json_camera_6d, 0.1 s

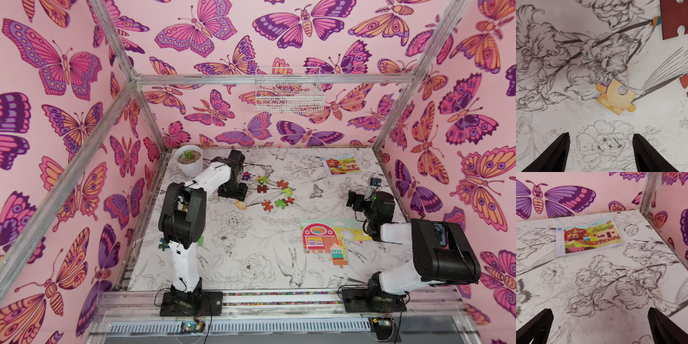R 435 92 940, 11 -43 89, 99 13 -7, 92. L -99 107 950, 3 50 87, 97 20 -15, 62. Camera 879, 0 -63 -77
{"right": {"position": [0.435, 0.092, 0.940], "rotation": [0.085, -0.893, -0.442, 0.990, 0.127, -0.065], "gripper": 0.092}, "left": {"position": [-0.099, 0.107, 0.950], "rotation": [0.247, -0.842, 0.479, 0.969, 0.201, -0.146], "gripper": 0.062}}

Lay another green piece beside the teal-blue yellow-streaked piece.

{"right": {"position": [0.435, 0.092, 0.940], "rotation": [0.085, -0.893, -0.443, 0.990, 0.127, -0.065], "gripper": 0.092}, "left": {"position": [-0.070, 0.113, 0.950], "rotation": [0.251, -0.817, 0.519, 0.968, 0.206, -0.143], "gripper": 0.062}}
